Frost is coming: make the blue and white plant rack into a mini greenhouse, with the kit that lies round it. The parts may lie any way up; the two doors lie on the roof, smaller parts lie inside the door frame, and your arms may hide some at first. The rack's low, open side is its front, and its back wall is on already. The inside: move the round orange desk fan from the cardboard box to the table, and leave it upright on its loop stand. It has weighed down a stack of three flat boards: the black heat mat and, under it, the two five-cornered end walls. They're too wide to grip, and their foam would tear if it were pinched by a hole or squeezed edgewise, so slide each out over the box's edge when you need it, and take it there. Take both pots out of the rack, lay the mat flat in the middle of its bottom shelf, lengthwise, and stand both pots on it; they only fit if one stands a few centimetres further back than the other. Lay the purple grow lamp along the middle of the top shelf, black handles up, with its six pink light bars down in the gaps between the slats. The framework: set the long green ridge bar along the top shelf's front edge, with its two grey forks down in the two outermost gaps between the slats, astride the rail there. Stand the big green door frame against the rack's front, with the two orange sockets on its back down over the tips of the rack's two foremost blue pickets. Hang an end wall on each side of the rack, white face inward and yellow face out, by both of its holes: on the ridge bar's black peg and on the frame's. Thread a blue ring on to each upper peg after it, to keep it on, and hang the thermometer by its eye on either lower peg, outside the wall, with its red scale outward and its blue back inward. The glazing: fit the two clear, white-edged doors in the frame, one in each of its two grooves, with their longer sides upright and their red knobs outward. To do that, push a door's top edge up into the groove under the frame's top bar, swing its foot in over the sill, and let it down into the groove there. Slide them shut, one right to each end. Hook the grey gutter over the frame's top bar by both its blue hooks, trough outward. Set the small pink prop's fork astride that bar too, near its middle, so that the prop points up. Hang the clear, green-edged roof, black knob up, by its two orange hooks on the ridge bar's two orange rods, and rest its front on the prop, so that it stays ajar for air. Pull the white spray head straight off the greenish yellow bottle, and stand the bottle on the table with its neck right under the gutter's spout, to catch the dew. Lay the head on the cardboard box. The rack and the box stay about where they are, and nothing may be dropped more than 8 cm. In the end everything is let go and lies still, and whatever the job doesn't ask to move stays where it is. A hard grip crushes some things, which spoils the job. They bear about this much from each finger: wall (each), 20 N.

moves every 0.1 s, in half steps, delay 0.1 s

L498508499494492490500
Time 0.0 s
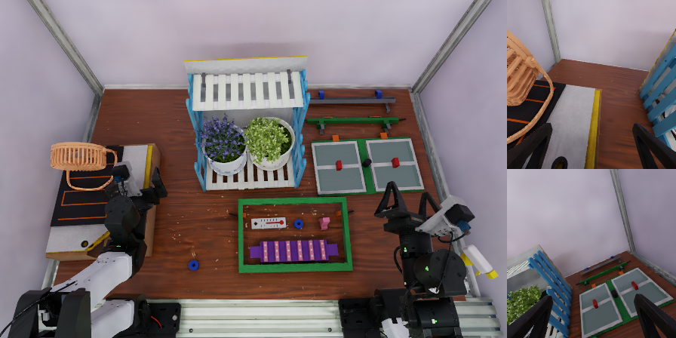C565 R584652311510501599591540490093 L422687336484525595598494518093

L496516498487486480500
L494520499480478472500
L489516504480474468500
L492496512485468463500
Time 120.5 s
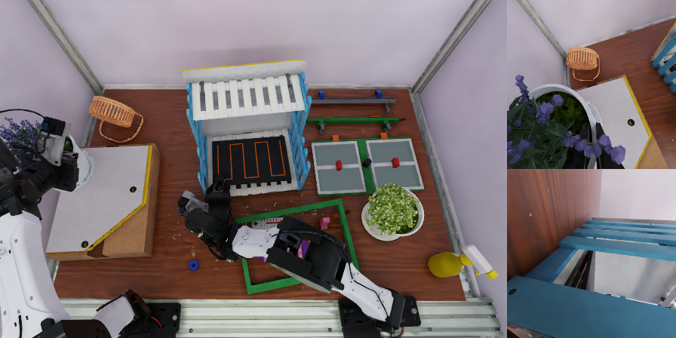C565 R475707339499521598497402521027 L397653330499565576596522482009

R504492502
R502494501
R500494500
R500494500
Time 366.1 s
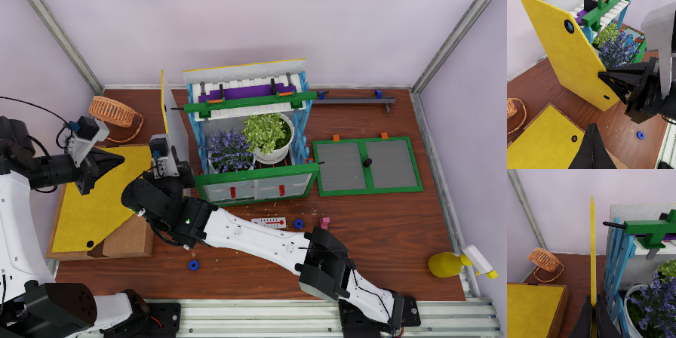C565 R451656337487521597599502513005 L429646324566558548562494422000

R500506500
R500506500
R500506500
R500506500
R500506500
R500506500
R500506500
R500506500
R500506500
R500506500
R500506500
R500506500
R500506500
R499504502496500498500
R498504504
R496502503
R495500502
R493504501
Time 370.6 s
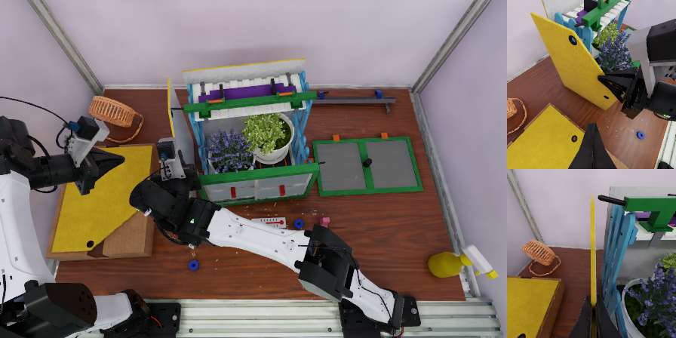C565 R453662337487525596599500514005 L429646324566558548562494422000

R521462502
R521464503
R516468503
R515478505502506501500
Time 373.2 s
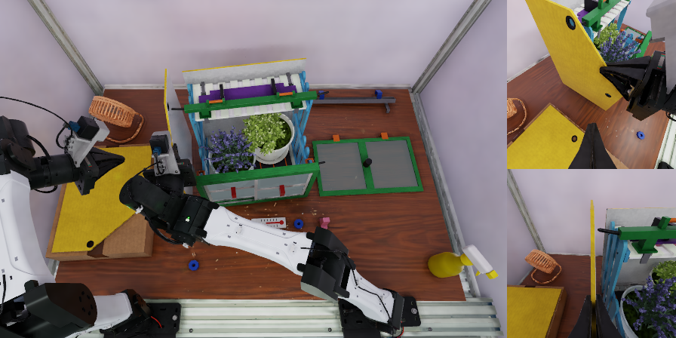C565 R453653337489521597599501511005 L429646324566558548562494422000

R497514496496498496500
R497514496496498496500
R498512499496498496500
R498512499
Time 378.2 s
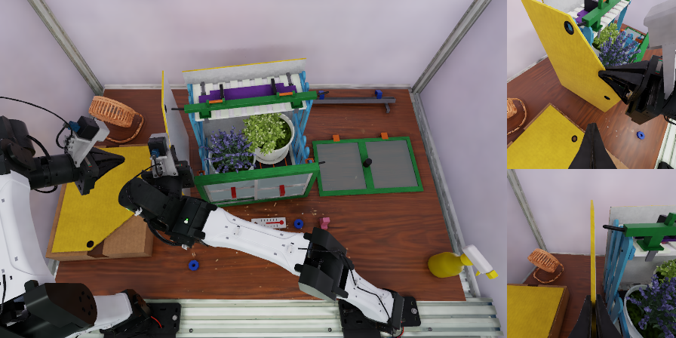C565 R451654337488521597599502512005 L429646324566558548562494422000

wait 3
R499502502
R506502505501500503500
R512502508
R517504506
R518508504
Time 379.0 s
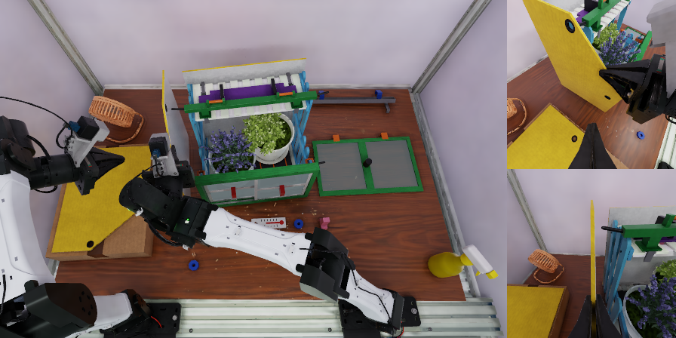C565 R452654336488521597599502512005 L429646324566558548562494422000

R514508507
R513512506
R513514506500498500500
R516516508499500497500
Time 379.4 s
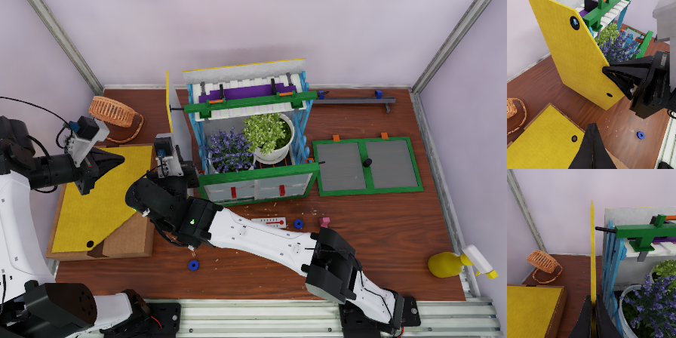C565 R454654336487521597599503513005 L429646324566558548562494422000

R515512510
R513512511
R514512512
R513512511
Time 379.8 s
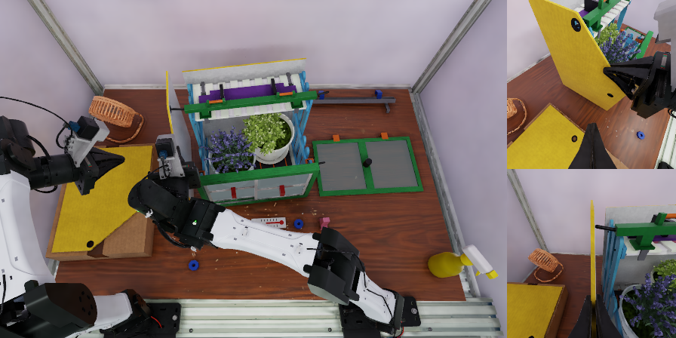C565 R454654336486521597599503514005 L429646324566558548562494422000

R514512512
R514512512
R513512511
R513512511
R513512511500504496500
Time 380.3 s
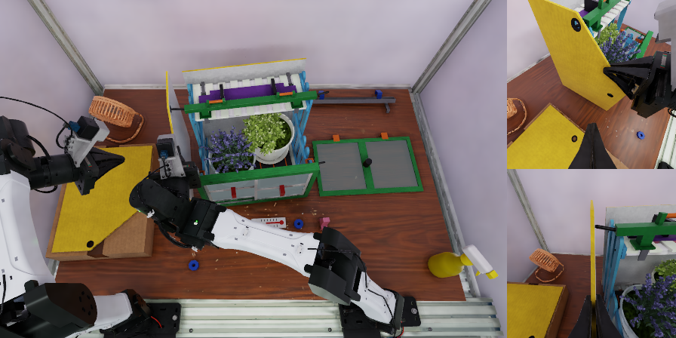C565 R454654336485521597599504515005 L429646324566558548562494422000

R512510508500504496500
R512508508500504496500
hold
R487498487
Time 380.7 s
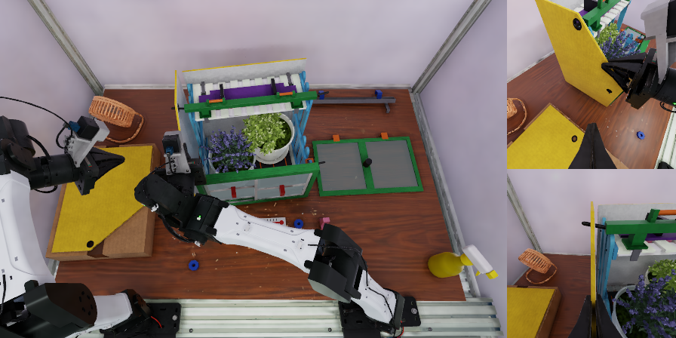C565 R458656339489521597599501511005 L429646324566558548562494422000

R487496487
R487496487
R489498490
R490496493
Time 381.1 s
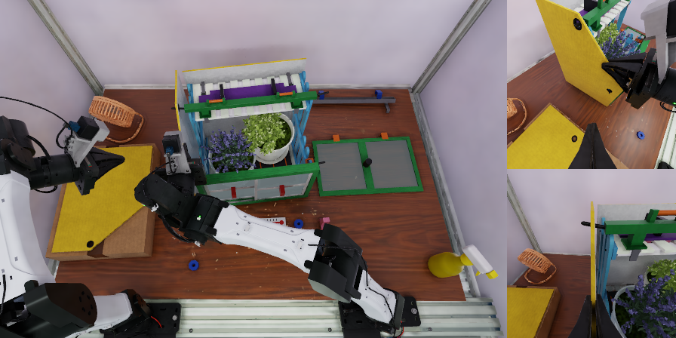C565 R458656339489521597599501511005 L429646324566558548562494422000

R492498494
R493498496
R495498497
R496498500
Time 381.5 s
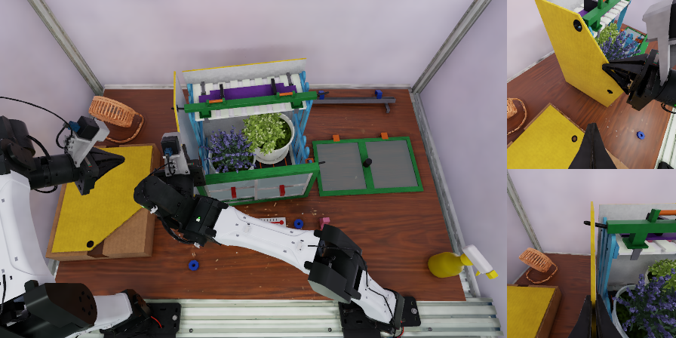C565 R457656338489521597599501511005 L429646324566558548562494422000

R496498500
R496498500
R496498500
R496498500
hold
R508498502500500504500
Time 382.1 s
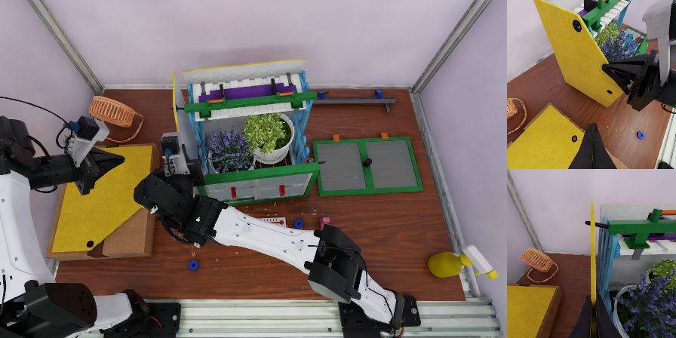C565 R457656338488521597599501512005 L429646324566558548562494422000

R514498503
R516498503502500505500
R518500504
R518504504500502500500
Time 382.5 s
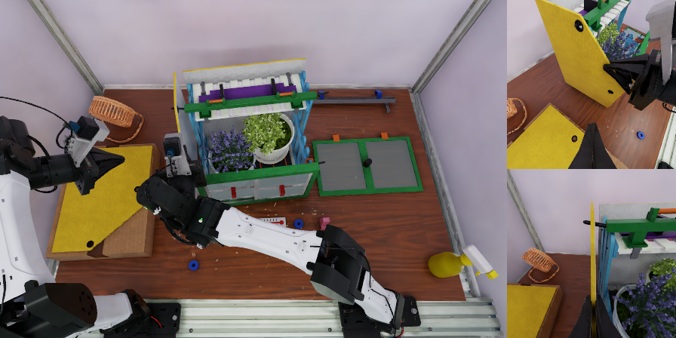C565 R458656338487521597599503513005 L429646324566558548562494422000

R520510505
R520512505
R520512505
R514512507
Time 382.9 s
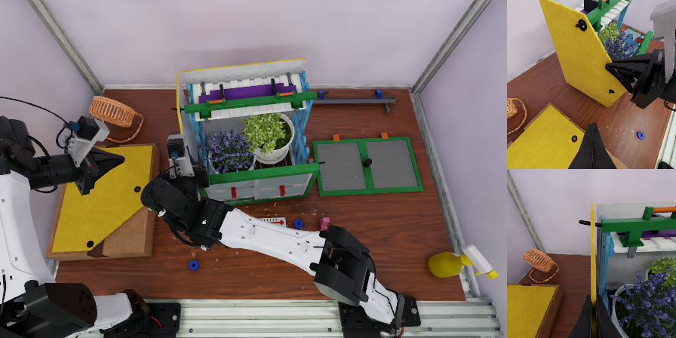C565 R459656337486520597599503513005 L429646324566558548562494422000

R510510507
R510510507
R510510507
R510510507
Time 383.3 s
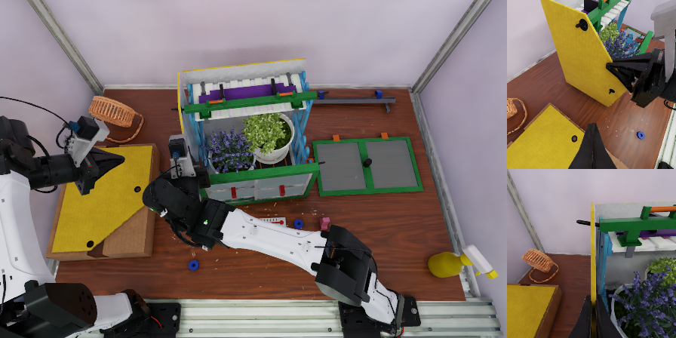C565 R460656337486520597599504513005 L429646324566558548562494422000

R508510506
R505508503
R502506501
R503504499
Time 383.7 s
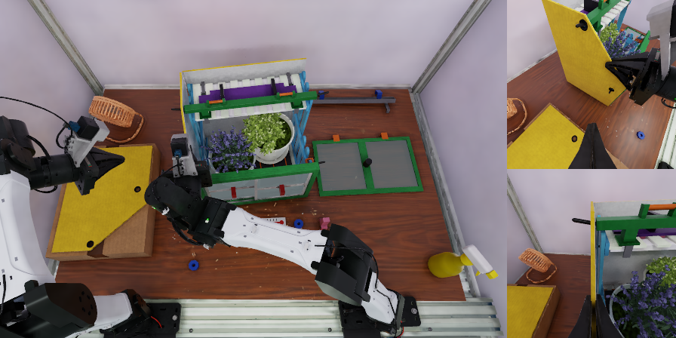C565 R461657338487520597599503512005 L429646324566558548562494422000

R501504498
hold
hold
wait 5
R500504500499500497517
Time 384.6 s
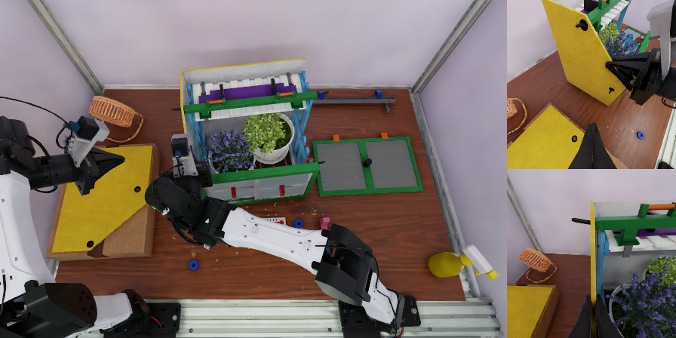C565 R461657338487520597599503512005 L429646324566558548562494422000

R500504500499500497517
R500500500499500497510
hold
hold
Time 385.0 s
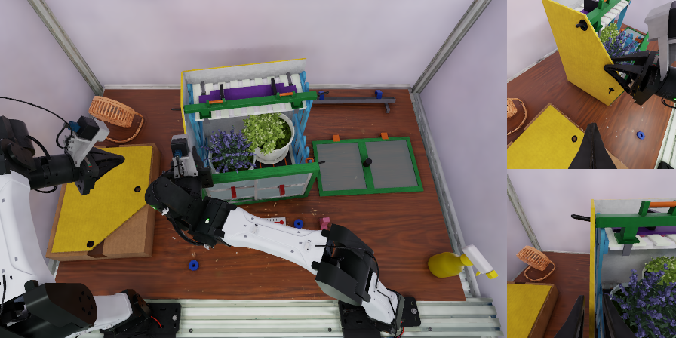C565 R461658338488521597599501512021 L429646324566558548562494422000

R497496501
R497494501
R497494501
R497494501
R497494501
R497496501
hold
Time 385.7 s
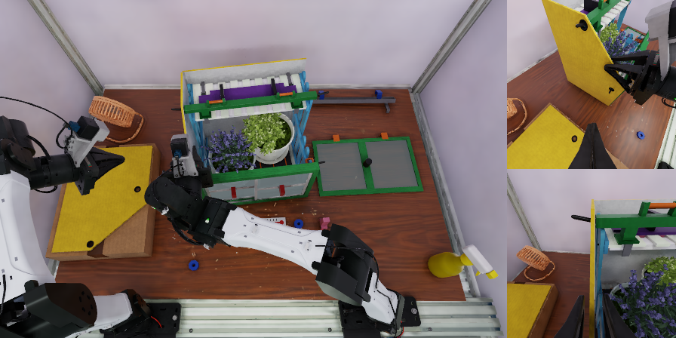C565 R461658338488521597599501512021 L429646324566558548562494422000

hold
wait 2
R503500484 L479514501492490507500
R505498467500502500500 L460528500486482515500
R510496458 L451536500481478520500
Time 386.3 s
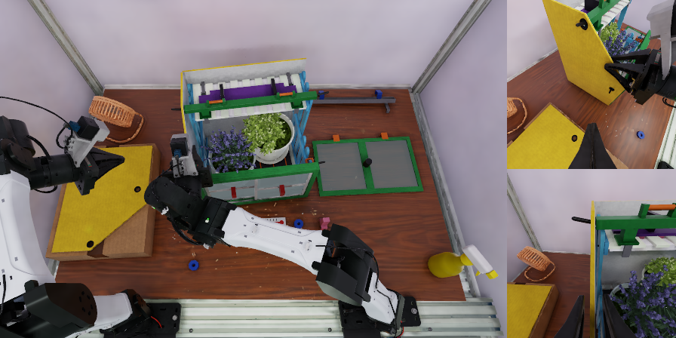C565 R461657338488521597599501512021 L429647324565559548563493422000

R516494450 L451536500480478519500
R521492448 L451536500480478517500
R526492452500506500500 L451534500481478515500
R519486456503504499500 L445536502483474516500
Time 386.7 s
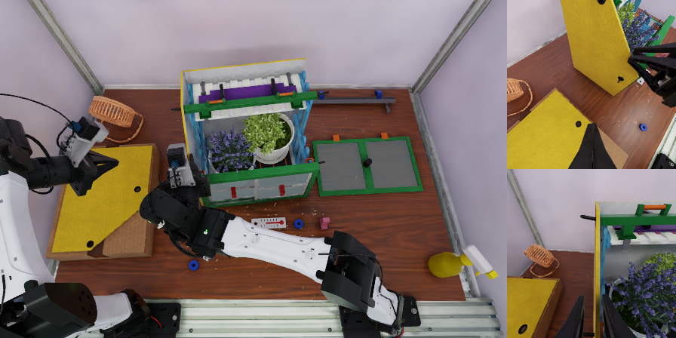C565 R460656331486521597599502514021 L424650324556568548570493428000

R513482455504502497500 L443538503480472517500
R502486454508492493500 L437542502480470519500
R498488454512484486500 L433546500479468521500
R494492457513478482500 L429548499479466521500
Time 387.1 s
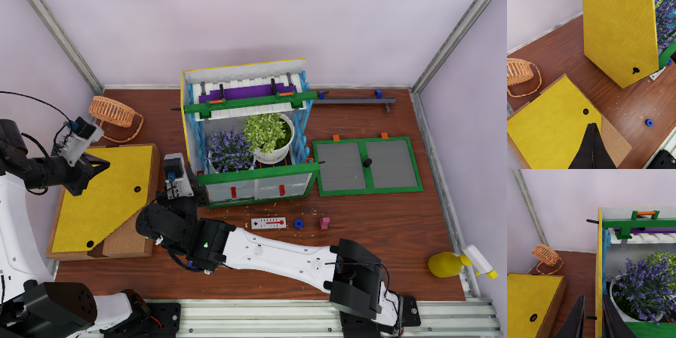C565 R460654324484519597599500517021 L417654324544575549578495437000

R487488463516476481500 L429550499479466521500
R483490467516472481500 L429546499479466521500
R482492469516470481500 L429544499479466521500
R481500466518466478500 L421550497476462522500
